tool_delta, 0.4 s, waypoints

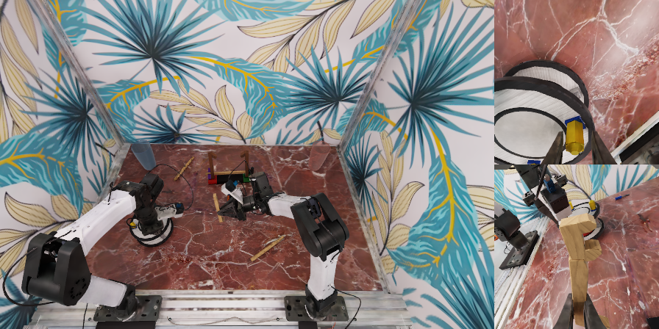R -82 791 408, -94 30 -15, -4 36 93, 11. L -312 806 343, -1 100 -2, 45 -1 -89, 27. Camera 911, 2 78 63, 100 -2 0

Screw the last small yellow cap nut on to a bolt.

R500500500500500500489 L504499498501501500501
